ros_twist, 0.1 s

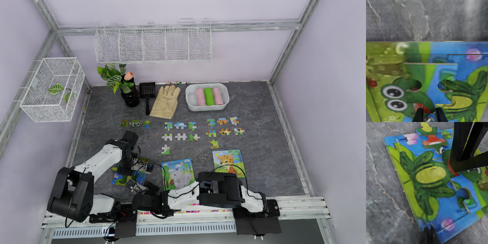R 107 204 18, 57 56 -60, 79 -57 22, 0. L 185 247 32, 0 0 -100, -98 18 1, 12. Camera -144 12 970, 53 -1 -85, -3 -100 0

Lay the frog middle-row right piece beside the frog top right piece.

right_twist: {linear: {x: 0.006, y: -0.006, z: 0.000}, angular: {x: 0.00, y: 0.00, z: 0.00}}
right_gripper: {position: 0.000}
left_twist: {linear: {x: 0.084, y: 0.047, z: 0.035}, angular: {x: -0.01, y: -0.02, z: 0.08}}
left_gripper: {position: 0.000}
